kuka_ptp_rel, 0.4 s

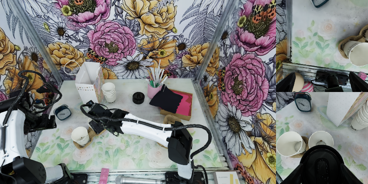R joints 65 108 97 -39 14 15, 249 140 213, 49 47 -74, 70 -71 1, 66. L joints 26 74 79 -86 2 16, 203 400 227, 16 4 -99, 17 -99 -1, 94. Camera -135 -59 896, 64 -1 -77, -2 -100 0

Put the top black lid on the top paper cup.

R: PTP_REL {A1 5.58, A2 1.46, A3 1.90, A4 -1.10, A5 0.87, A6 1.13}
R: GRIP(55.7)
L: GRIP(94.2)
